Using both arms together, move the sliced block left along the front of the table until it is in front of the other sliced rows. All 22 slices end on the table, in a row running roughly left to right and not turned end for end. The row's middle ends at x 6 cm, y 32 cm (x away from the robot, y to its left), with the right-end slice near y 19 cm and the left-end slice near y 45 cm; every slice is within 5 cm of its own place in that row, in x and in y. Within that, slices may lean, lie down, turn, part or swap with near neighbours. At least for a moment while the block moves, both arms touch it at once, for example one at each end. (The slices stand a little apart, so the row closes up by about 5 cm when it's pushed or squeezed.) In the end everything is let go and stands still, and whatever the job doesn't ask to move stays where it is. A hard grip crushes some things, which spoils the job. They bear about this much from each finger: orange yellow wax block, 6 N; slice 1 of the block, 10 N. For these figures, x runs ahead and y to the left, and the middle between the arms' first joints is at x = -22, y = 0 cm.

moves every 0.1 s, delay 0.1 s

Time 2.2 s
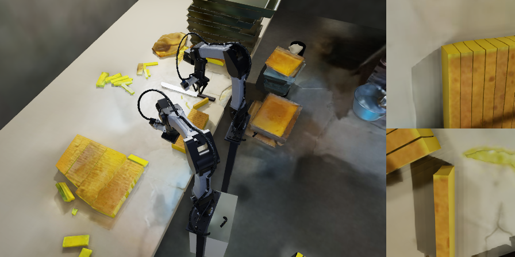C553 R502773519496598478439515578036 L473765437500597523544479587000

R508502490495499496500 L504504496498499498500
R508501491495499496500 L504504496498500498500
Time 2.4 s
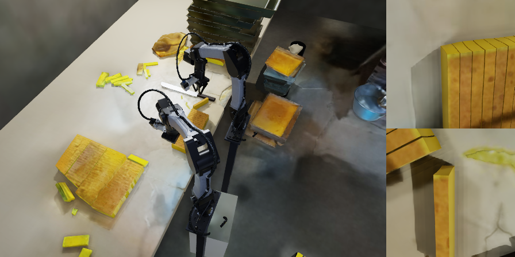C553 R502773519496597478438515577036 L473765437500597523544479587000

R507500492496500497500 L503503497
R505500494497500498500 L503502498
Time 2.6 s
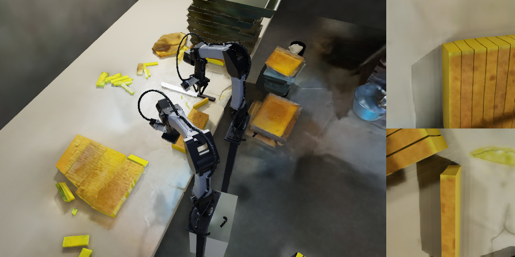C553 R503774518498597476438517577036 L473766437500597523544479588000

R503499496 L502502498
R501499498 L501501498
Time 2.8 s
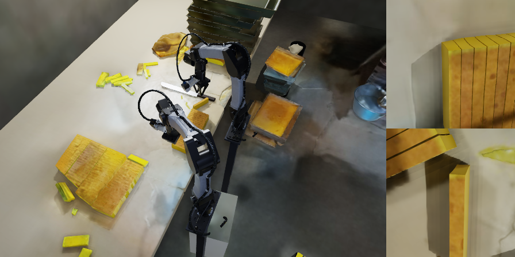C553 R504774517499597475438519576036 L473766437501597522544479588000

hold
hold
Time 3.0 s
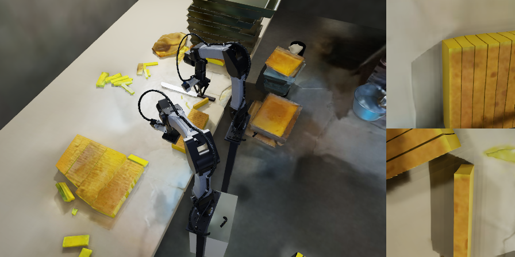C553 R504774517500597474439520576036 L474766437501598522544480588000

hold
hold
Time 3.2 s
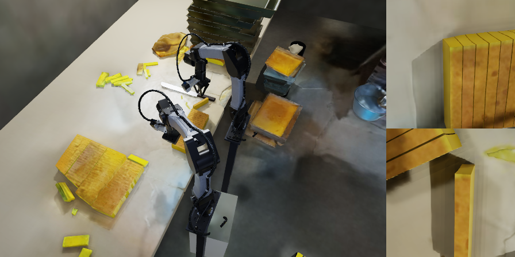C553 R504774517500597474439520576036 L474766436502598522544480588000

R500507499502499497500 L500508500502501497500
R502514499505498494500 L501516501503501495500
R503524499507498492500 L503529502505502493500
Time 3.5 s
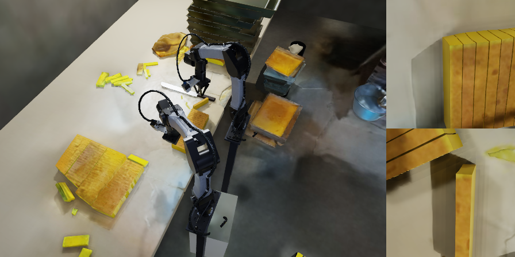C553 R504774516501597474438521576036 L475768436503598521544479588000

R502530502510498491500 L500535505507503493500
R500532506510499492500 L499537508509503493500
